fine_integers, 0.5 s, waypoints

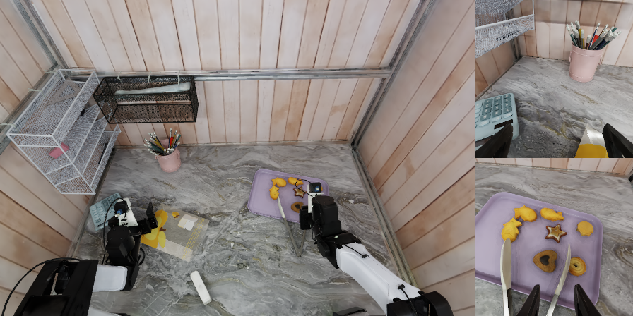R 354 -268 115, 79 -4 -61, 0 -100 8, 35. L 370 328 115, 97 14 -19, 16 -99 5, 93. Camera -61 -26 894, 64 0 -77, -2 -100 -2
35420,-26803,11547,27605,571,13516,3467,36960,32819,11476,-23586,-2301,-19623,9320

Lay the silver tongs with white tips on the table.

34243,-19543,9118,31127,3837,6045,3382,36961,32819,11478,-23585,-2301,-19624,9320
